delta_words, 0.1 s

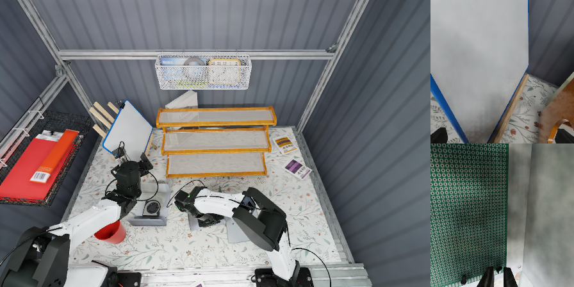R 18 857 300, 35 92 16, 90 -38 20, 9. L -329 689 477, -31 28 91, 90 -21 38, 92. Camera 880, 1 77 64, 100 -1 0

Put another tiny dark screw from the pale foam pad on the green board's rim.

R left 6 up 44 near 5 tipaway 0 close 1 L right 0
